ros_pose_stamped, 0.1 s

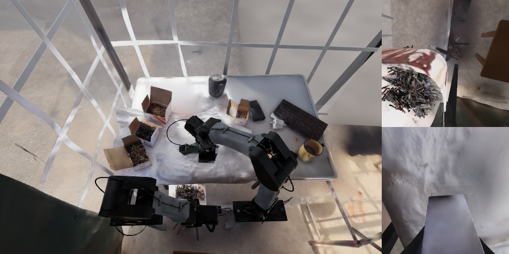R 229 -44 57, 1 -2 -100, 100 -3 1, 44. L 10 15 -36, 17 -11 -98, -98 -9 -16, 3. Camera -105 26 906, 50 -1 -87, -3 -100 -1
right_pose: {position: {x: 0.2294, y: -0.0440, z: 0.0574}, orientation: {x: 0.719, y: 0.695, z: -0.006, w: 0.011}}
right_gripper: {position: 0.0437}
left_pose: {position: {x: 0.0100, y: 0.0150, z: -0.0359}, orientation: {x: -0.732, y: 0.673, z: -0.103, w: 0.018}}
left_gripper: {position: 0.0026}

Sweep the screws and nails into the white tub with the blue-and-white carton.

right_pose: {position: {x: 0.2760, y: -0.0659, z: 0.0617}, orientation: {x: 0.704, y: 0.710, z: 0.000, w: 0.011}}
right_gripper: {position: 0.0424}
left_pose: {position: {x: 0.0100, y: 0.0151, z: -0.0357}, orientation: {x: -0.732, y: 0.673, z: -0.103, w: 0.018}}
left_gripper: {position: 0.0000}
